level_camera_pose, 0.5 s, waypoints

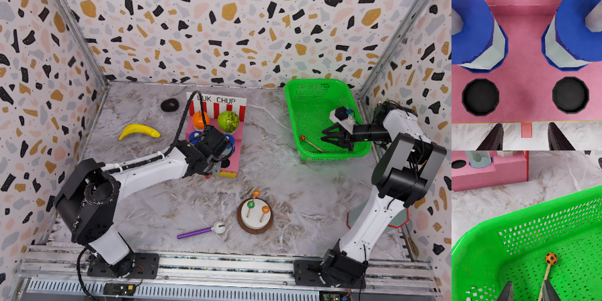R 359 724 513, -78 55 29, 34 0 94, 26. L -46 756 419, 7 87 48, 99 0 -14, 39. Camera 843, 2 85 53, 100 -2 0
R590681378422555529534500594026 L489689355507587548599500486039

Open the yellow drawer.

L488693349505588548599501487034
